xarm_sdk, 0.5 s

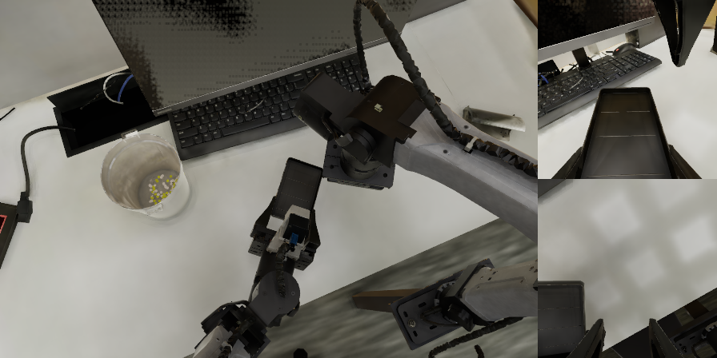R 264 -214 137, 2 -12 -99, -56 -82 9, 40. L 258 -103 87, 75 -61 -24, -65 -75 -12, 68. Camera 142 -8 761, 26 -11 -96, -39 -92 0
right.set_servo_cartesian([264.3, -213.8, 137.0, 174.9, -5.1, -34.0])
right.set_gripper_position(367)
left.set_servo_cartesian([258.0, -102.8, 87.3, -152.7, -74.6, -67.5])
left.set_gripper_position(623)

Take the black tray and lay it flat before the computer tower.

right.set_servo_cartesian([263.6, -189.1, 138.2, 178.3, -1.4, -39.9])
right.set_gripper_position(373)
left.set_servo_cartesian([248.3, -134.7, 85.2, -168.3, -78.3, -52.9])
left.set_gripper_position(562)
